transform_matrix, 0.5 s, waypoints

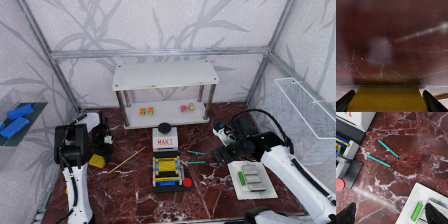R 255 -227 184, 41 19 -89, 43 -90 0, 88. L 352 353 19, -36 15 -92, -35 -94 -1, 88. Camera -116 22 828, 70 -4 -72, -6 -100 0
right matrix: 0.806 0.428 0.409 0.255 0.383 -0.904 0.191 -0.227 0.451 0.003 -0.893 0.184; gripper: 0.088
left matrix: 0.866 -0.346 -0.361 0.352 -0.315 -0.938 0.145 0.353 -0.389 -0.012 -0.921 0.019; gripper: 0.088

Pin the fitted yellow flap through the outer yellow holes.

right matrix: 0.807 0.428 0.407 0.255 0.384 -0.904 0.190 -0.227 0.449 0.003 -0.893 0.184; gripper: 0.089
left matrix: 0.862 -0.347 -0.370 0.352 -0.315 -0.938 0.144 0.353 -0.397 -0.007 -0.918 0.020; gripper: 0.089
